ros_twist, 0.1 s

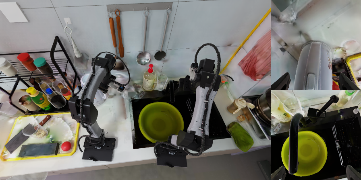R 271 -279 328, 49 -1 -87, -3 -100 0, 93. L 296 199 233, 10 10 -99, -93 36 -6, 76. Camera -194 -8 957, 56 3 -83, 7 -100 1

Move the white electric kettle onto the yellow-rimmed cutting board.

right_twist: {linear: {x: 0.000, y: 0.000, z: 0.000}, angular: {x: 0.00, y: 0.00, z: 0.00}}
right_gripper: {position: 0.093}
left_twist: {linear: {x: 0.013, y: 0.003, z: 0.004}, angular: {x: -0.02, y: -0.01, z: -0.02}}
left_gripper: {position: 0.077}
